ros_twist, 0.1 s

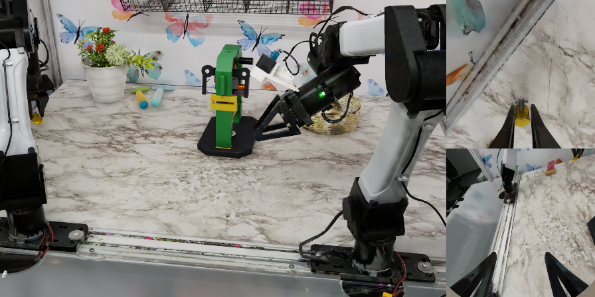R 150 -102 178, -22 80 -55, 96 7 -28, 74. L 434 496 43, 15 12 -98, 65 -76 1, 21. Camera -722 -154 617, 87 12 -48, 14 -99 0

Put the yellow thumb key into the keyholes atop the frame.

right_twist: {linear: {x: 0.000, y: 0.000, z: 0.000}, angular: {x: 0.00, y: 0.00, z: 0.00}}
right_gripper: {position: 0.074}
left_twist: {linear: {x: 0.005, y: 0.000, z: 0.004}, angular: {x: 0.02, y: 0.01, z: 0.00}}
left_gripper: {position: 0.010}
